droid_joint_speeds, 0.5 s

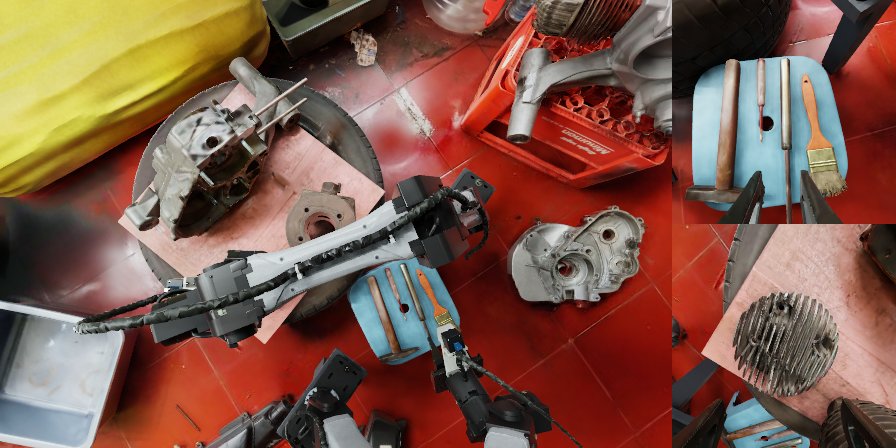R joints 57 123 116 -73 5 23, 257 129 357, 16 10 -98, 57 -82 1, 84. L joints -138 108 55 -49 -38 -108, -121 0 237, 53 -36 -77, -56 -83 -1, 28. Camera 150 0 971, 7 -10 -99, -80 -60 0

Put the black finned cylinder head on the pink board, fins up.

[0.00, 0.01, 0.01, -0.01, 0.00, 0.00, 0.11, 0.00, 0.00, 0.00, 0.00, 0.00, 0.00, 0.70]
